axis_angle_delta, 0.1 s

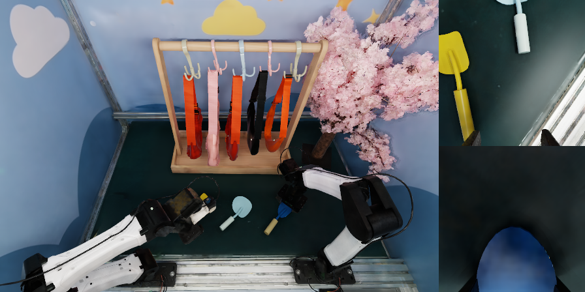R 246 -236 14, -2 -1 -100, -68 -73 2, 55. L 124 134 137, 23 -34 -91, -82 -57 0, 51. Camera -129 62 870, 64 -1 -77, -1 -100 1

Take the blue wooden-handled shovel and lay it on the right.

right position: 0.3 0.0 -0.3; rotation: 0.51 -0.82 -0.25 0.7; gripper: 1.3
left rotation: 0.99 -0.13 -0.04 0.1; gripper: 5.2
